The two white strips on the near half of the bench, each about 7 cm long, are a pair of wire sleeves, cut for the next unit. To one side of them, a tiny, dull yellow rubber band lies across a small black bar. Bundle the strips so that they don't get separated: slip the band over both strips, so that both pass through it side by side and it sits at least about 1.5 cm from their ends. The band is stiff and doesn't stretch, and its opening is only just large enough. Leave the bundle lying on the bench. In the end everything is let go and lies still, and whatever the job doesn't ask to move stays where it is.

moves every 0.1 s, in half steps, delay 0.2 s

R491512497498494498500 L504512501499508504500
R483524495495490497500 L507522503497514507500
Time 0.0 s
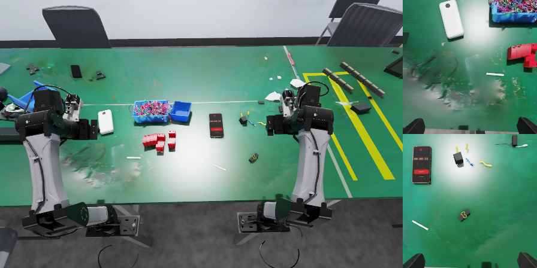C558 R572672362497587549600502504092 L396672357497589546600501504092

R458558488493474493489 L515554506490536516490
R437578485492460489489 L524572509489558524490
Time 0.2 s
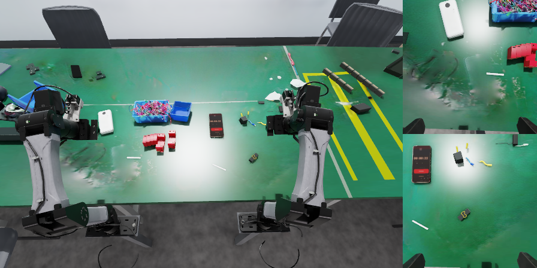C558 R572673362496588547600502504092 L396673357497589545600501504092

R420594482494446485484 L532600513487582534483
R417598484497440482489 L535612517490600540488
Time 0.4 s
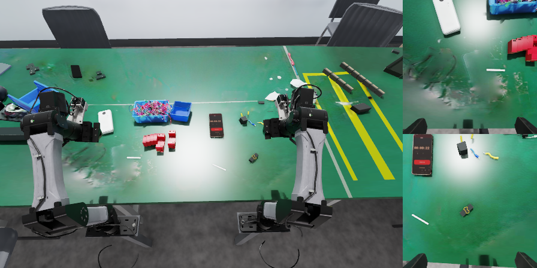C558 R568679360494591542599502510085 L398678357499591541600503495086

R415604489499434480484 L538618521492612542483
R416606491499434480489 L536618527492618542488
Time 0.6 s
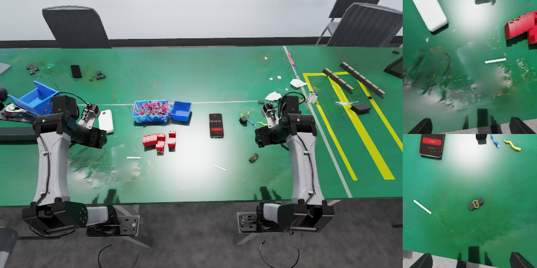C558 R560689357490593536597501525074 L401689356501594534597507475075

R416606495501432480484 L535618531494620539483
R415608497501432482489 L535626533491622536488
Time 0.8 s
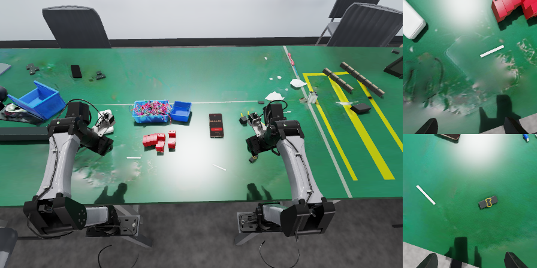C558 R553699354488595529591498542064 L404699356502596528585513449064

R415610499499432482485 L531626532491616532485
R413616501497434482490 L531620530490612528490
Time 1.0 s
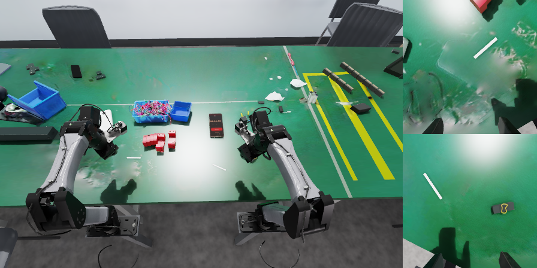C558 R546709352488596524581496558054 L407709358502597524565517426053

R422606504500442484488 L527602530493596521489
R428596507500448486493 L525592529493584517494
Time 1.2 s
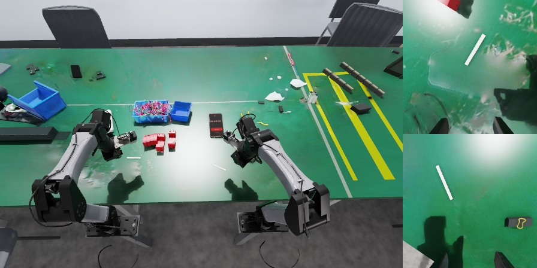C558 R539719350488598519569495572044 L409720359501598518541516410043

R446576520498464488495 L515574532490558512500
R460564530494478489500 L509562533487538508500
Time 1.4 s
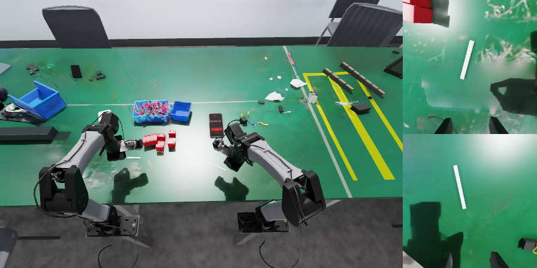C558 R532728349490599514556494582037 L411729361501599514518514403037

R476544530493488491500 L504542526489522506500
R480522529495492493500 L504520526494514503500
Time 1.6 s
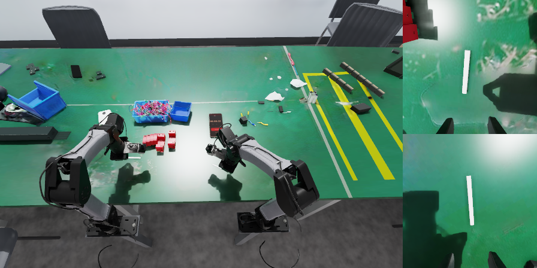C558 R528735349492599510548495587035 L412735363500599511504511401035

R482498527502494498500 L503502520498508502500
R487490520504496499500 L504496512500506500500
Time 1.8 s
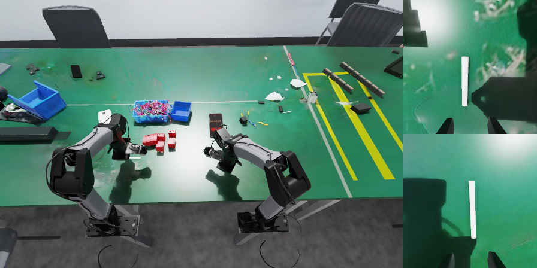C558 R528740350495600506546497588034 L412740365499600507500507400035

R494492511 L503496504
R495492509 L502496502
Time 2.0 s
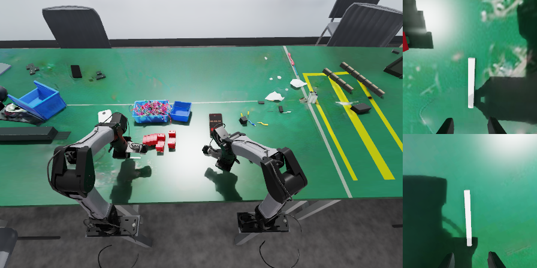C558 R526741352495600506546497589034 L412740367499600508498508400035

R493492507
R493492507
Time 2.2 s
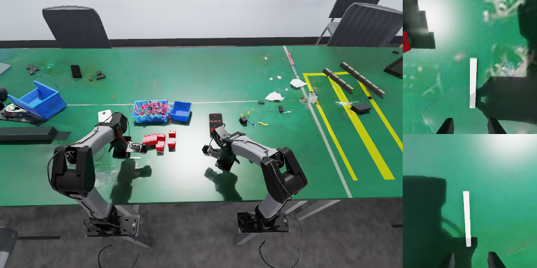C558 R526741352495600506546497589034 L412740367499600508498508400035

R495494505
L501500496
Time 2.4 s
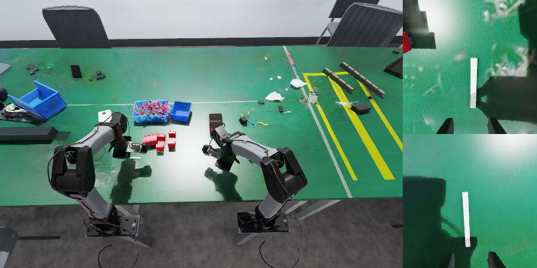C558 R526740353495600507546496589034 L412740367499600509497509400035

L501502492
L501502492
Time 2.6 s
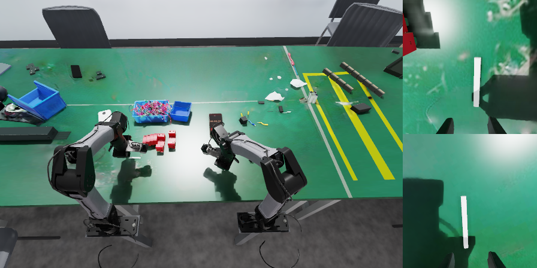C558 R525740354495600508545495589034 L412739368499600509497509400035

L501502492
L501502492
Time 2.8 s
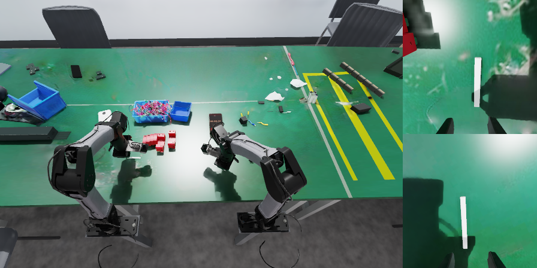C558 R525740354495600508545495589034 L412739368499600509496509400035

L501500494
hold
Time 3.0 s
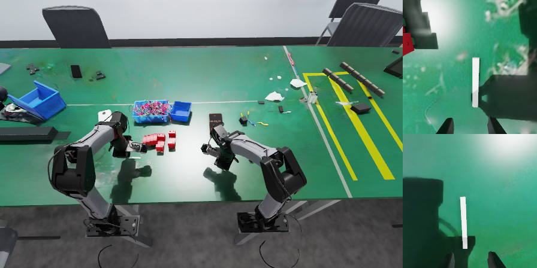C558 R525740354495600508545495589034 L412739368499600508496508400035

hold
hold
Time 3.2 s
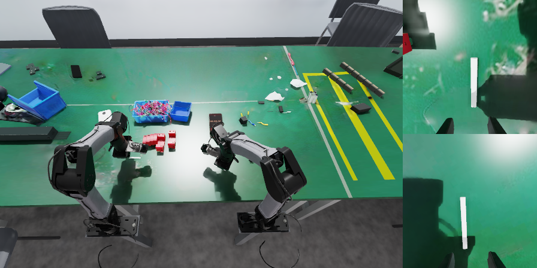C558 R525740354495600508545495589034 L412740367499600508496508400035

hold
hold
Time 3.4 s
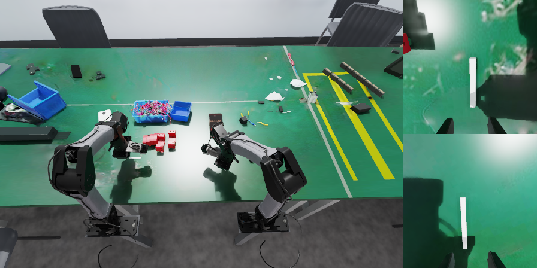C558 R525740354495600508545495589034 L412740367499600507496507400035

R495522495491500495500 L508522501492500501500
R489544492484500490500 L517544504484500500500
R489548492482500491500 L514550502482500501500
R497538490487502492500 L508540501486498502500
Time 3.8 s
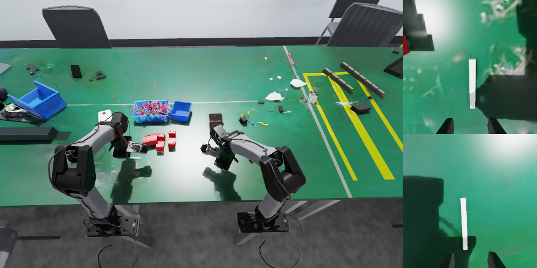C558 R525741354496600506544496590034 L413741367499600506495506400035

R501520496493504495500 L500522502492494501500
R500512500495504497500 L499512506496494501500
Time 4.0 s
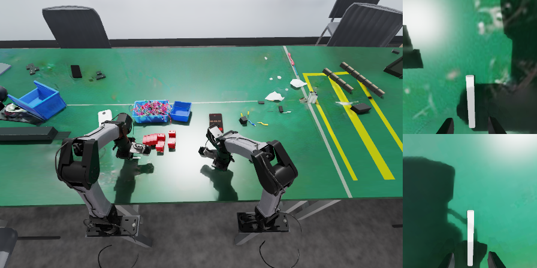C558 R524746353500600501542500591034 L415746367499600499494499400035

R500512500495504497500 L499512504496494501500
R502512498495504497500 L498512498496494501500
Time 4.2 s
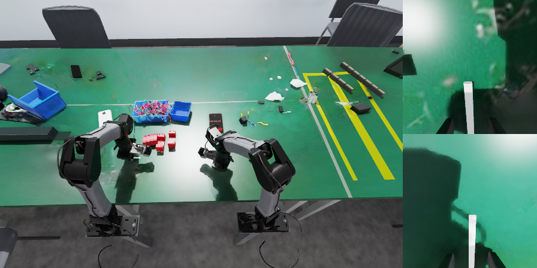C558 R524747353501600499542501591034 L415747367498600498493498400035

R503510495496504499495 L498508498498494500495
R505510493496504499495 L498506500498494500495
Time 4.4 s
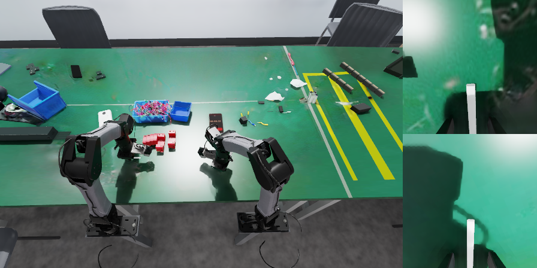C558 R523748353501600499542501591034 L415748368498600497493497400035

R505510491496504499495 L498506498498494500495
R505510491496504499495 L498506498498494500495
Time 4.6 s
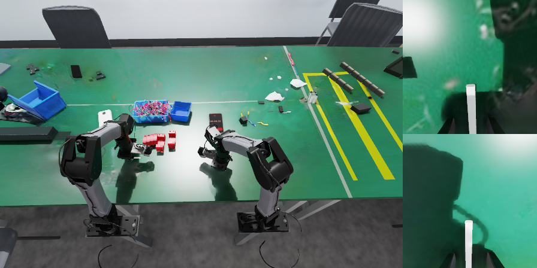C558 R523748354501600499542500591031 L415748368498600497493497400032

R505510491496504499495 L498506498498494500495
R505510491496504499495 L498506498498494500495
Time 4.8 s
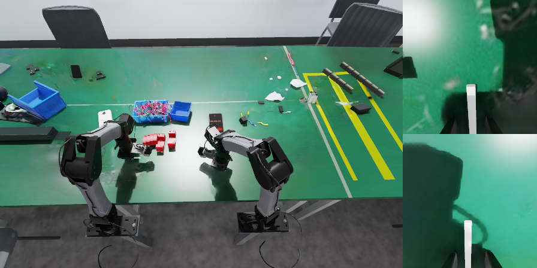C558 R523748354502600499542500591028 L415748368498600497493497400029

R505510491496504499495 L498506498498496500495
R502508490496504499495 L498506498498498500495
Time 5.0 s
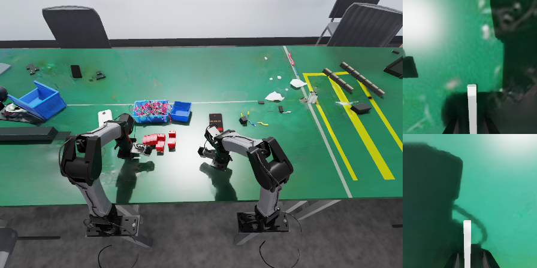C558 R523748354502600499542500591025 L415748368498600497494497400025

R502508490496504501495 L499506496498498500495
R502508490494502501495 L499506494498500500495
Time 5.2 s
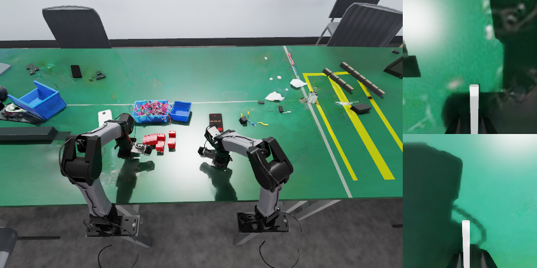C558 R523748354502600500543499590021 L415748368498600497495497400022

R502508488494500501495 L499506494498500500495
R502508488494500501495 L499506492496500501495
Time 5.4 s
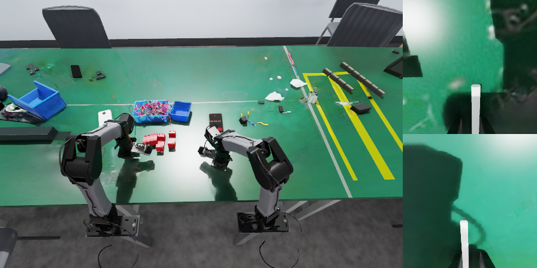C558 R524748354503600500544499590018 L415748368498600497496497400019

R500508486494500501495 L499506492496500501495
R502508486494500501495 L498506490496500501495
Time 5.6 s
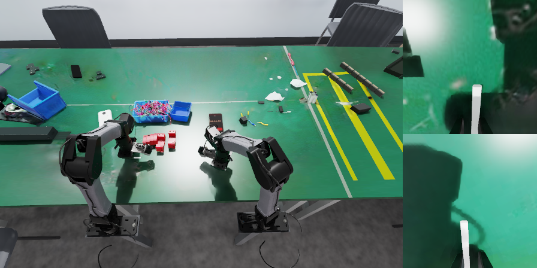C558 R524748355503600500544499590015 L415748369498600498496498400015

R502508486494500501495 L499506492496500501495
R502508486494500501495 L499506492496500501495
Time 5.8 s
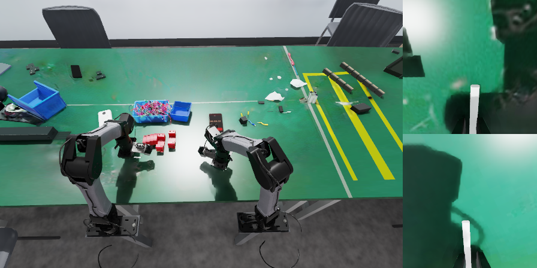C558 R524748355503600500544498590012 L415748368498600498496497400012

R500508484492500501495 L499506496498500500495
R502508484492500501495 L499506496498500500495
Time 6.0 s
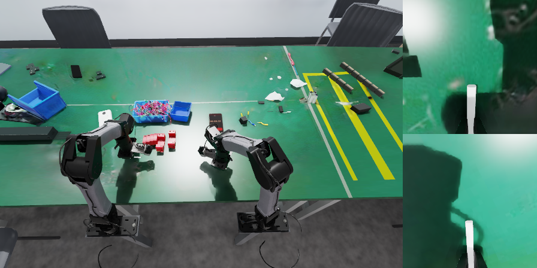C558 R524748355503600501544498590006 L415748368498600497496497400007

R502508484492500501500 L499506496498502500495
R502508484492500501500 L499506496498502500495
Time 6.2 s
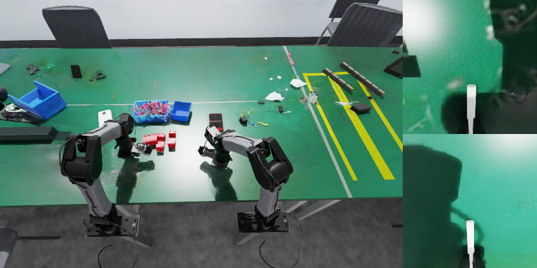C558 R524748355503600501544498590005 L415748368498600497496497400006

R500490484499498504508 L500490498504500499508
R500474484503498510500 L500476498510500498500
R471452484508524515500 L500458498516472498500
R440432489515550520500 L500442498522444497500
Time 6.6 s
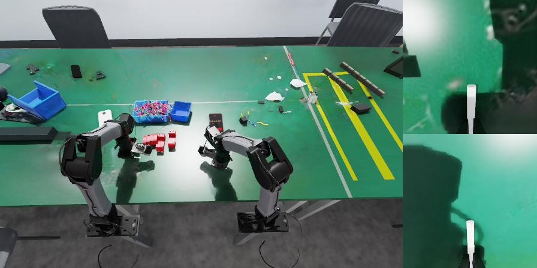C558 R524748355503600500544498590005 L415748368498600497496497400006

R392434498515592518500 L501438508524408496500
R359440505511626519500 L503442518523382494500
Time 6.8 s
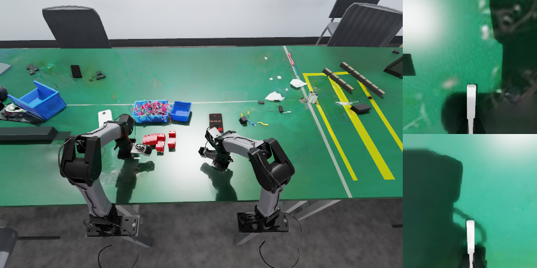C558 R523747352501600500549500587005 L415748366498600497502497400006

R345450516505650517500 L500452516521364491500
R352468512496662515500 L500460512519356489500
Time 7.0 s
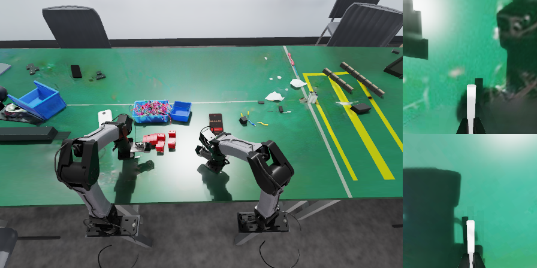C558 R514744351498600502564499577005 L415745366499600500523500403006

R376476507491658509500 L500460514519368489500
R387472505493650507500 L501458520521382489500
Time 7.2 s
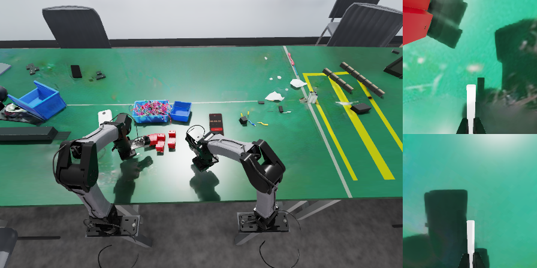C558 R500742352495600504585502552005 L415744365499600501553501415006

R415482503494622503500 L501460522521410491500
R442498503496598499500 L503464522519434493500
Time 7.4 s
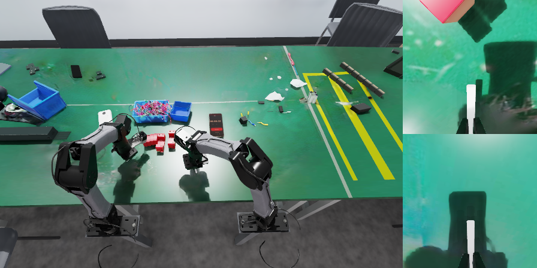C558 R490742352495600503598504518005 L415743364500600502577501436006

R474506504495564495500 L504464524519458495500
R489508506499538494500 L502466524520476497500
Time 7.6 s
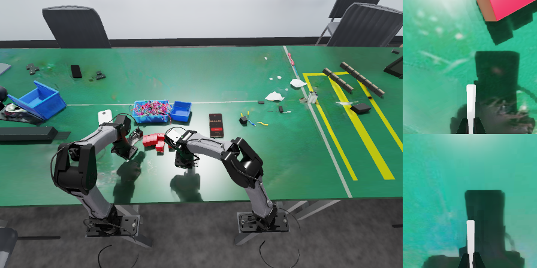C558 R482743352495600502599505489005 L416742364500600502589501454006

R495496507501520496500 L502466524520488497500
R493486509504510499500 L502466524520494499500
